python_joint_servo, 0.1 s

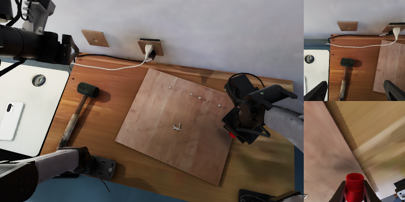R joints 33 93 60 -63 -1 68, 202 -169 70, -10 -3 -99, -57 -81 8, 27. L joints 12 77 100 -84 7 10, 279 354 324, 49 0 -87, 1 -100 0, 92. Camera 46 12 738, 31 16 -94, 21 -97 -10
right.servo_j([0.569, 1.615, 1.051, -1.098, -0.015, 1.189])
right.gripper.move(0.027)
left.servo_j([0.216, 1.339, 1.745, -1.463, 0.117, 0.173])
left.gripper.move(0.092)

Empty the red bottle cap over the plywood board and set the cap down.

right.servo_j([0.582, 1.509, 0.992, -0.998, 0.157, 1.209])
right.gripper.move(0.024)
